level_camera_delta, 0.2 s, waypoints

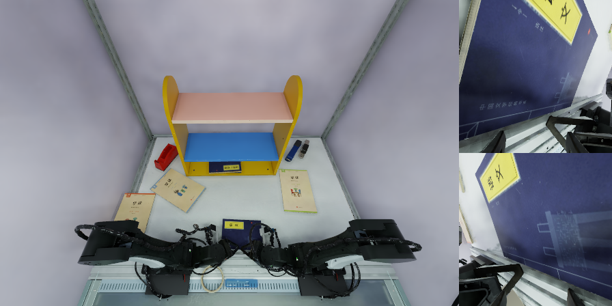R 81 857 172, -70 66 28, 60 75 -27, 49. L 19 858 179, 69 66 29, 61 -75 27, 49. Camera 894, 1 77 64, 100 -1 0

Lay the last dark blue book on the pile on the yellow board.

R507513517500502497501 L494509514499498502501
